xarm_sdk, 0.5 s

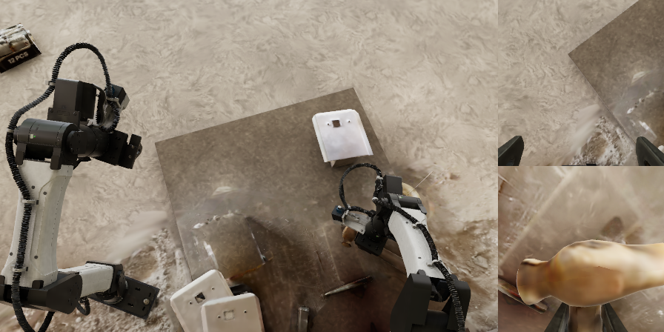R 325 -256 56, -8 1 -100, 97 -21 -8, 27. L 272 361 322, 46 0 -89, 0 -100 0, 94. Camera -4 0 1064, 39 10 -91, 32 -95 4
right.set_servo_cartesian([325.3, -256.0, 55.7, -175.7, 0.6, 77.7])
right.set_gripper_position(247)
left.set_servo_cartesian([271.9, 360.8, 321.6, -179.7, -27.3, 0.0])
left.set_gripper_position(850)

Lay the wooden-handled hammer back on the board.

right.set_servo_cartesian([365.7, -178.5, 118.4, -166.2, -5.7, 38.3])
right.set_gripper_position(0)
left.set_servo_cartesian([278.2, 355.4, 323.7, -177.1, -30.7, -2.4])
